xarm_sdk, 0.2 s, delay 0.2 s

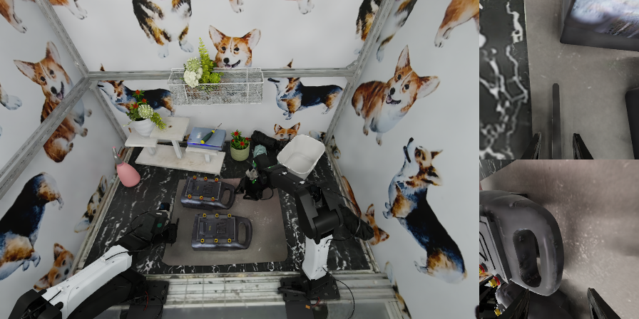R 354 -66 73, 6 65 -76, -9 -75 -65, 52. L 223 219 43, 59 -14 -79, -12 -99 8, 29. Camera -127 -58 880, 65 -1 -76, -2 -100 -1
right.set_servo_cartesian([353.9, -66.2, 73.0, -139.2, 0.8, -6.5])
right.set_gripper_position(479)
left.set_servo_cartesian([222.7, 218.7, 42.8, 174.1, -37.1, -3.2])
left.set_gripper_position(267)

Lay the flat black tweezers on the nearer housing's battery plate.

right.set_servo_cartesian([352.9, -65.6, 72.2, -139.2, 1.0, -6.2])
right.set_gripper_position(485)
left.set_servo_cartesian([218.1, 219.9, 37.9, 174.9, -38.4, -3.1])
left.set_gripper_position(261)
